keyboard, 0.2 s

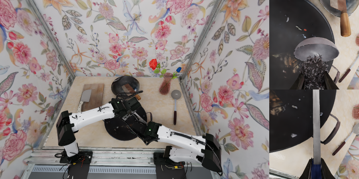R 112 750 286, 18 81 56, 60 -54 59, 18. L -29 711 386, 13 87 48, 71 -42 56, 32. Camera 875, 1 77 64, 100 -1 0

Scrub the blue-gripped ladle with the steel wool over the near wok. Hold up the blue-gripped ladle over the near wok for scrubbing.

R> a3 f1 s7 x18 L> a1 f6 i1 x32
